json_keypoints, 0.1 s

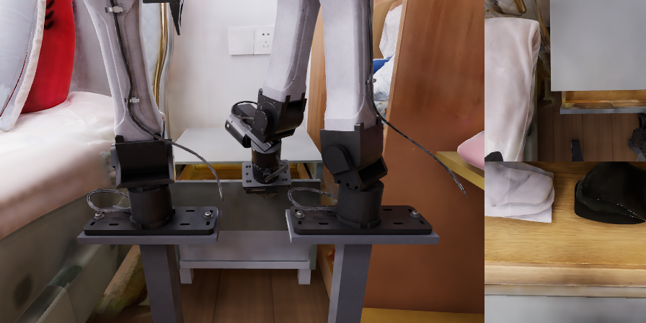R 228 -30 271, 55 -3 -84, 2 -100 4, 0. L 270 201 638, 47 -1 -88, -3 -100 0, 92. Camera -409 -1 594, 93 4 -35, 3 -100 -3
{"right": {"points": [162.0, -26.5, 371.6, 227.4, -19.6, 270.7, 227.7, -39.6, 271.5]}, "left": {"points": [214.4, 202.5, 744.3, 268.8, 145.1, 638.1, 272.0, 256.8, 638.2]}}

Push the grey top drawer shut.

{"right": {"points": [193.3, -16.9, 374.6, 276.1, -6.2, 287.8, 276.3, -26.2, 287.9]}, "left": {"points": [214.5, 202.4, 744.0, 268.8, 144.9, 637.8, 272.1, 256.7, 637.9]}}
